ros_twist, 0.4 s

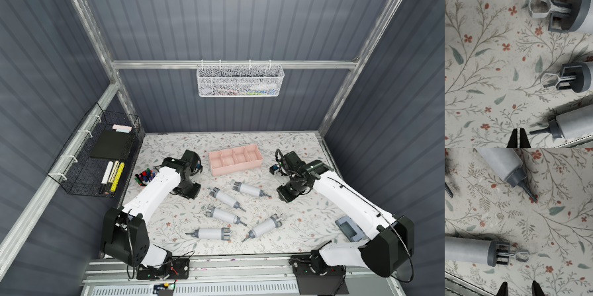R 229 -187 158, 15 11 -98, 53 -84 -1, 22. L 252 204 135, 8 -6 -99, -43 -90 2, 2. Camera -127 74 900, 64 -1 -77, -2 -100 0

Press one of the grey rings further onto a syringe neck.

right_twist: {linear: {x: -0.050, y: 0.123, z: -0.058}, angular: {x: 0.02, y: -0.04, z: 0.49}}
right_gripper: {position: 0.022}
left_twist: {linear: {x: 0.005, y: -0.025, z: -0.122}, angular: {x: 0.07, y: 0.19, z: 0.06}}
left_gripper: {position: 0.002}
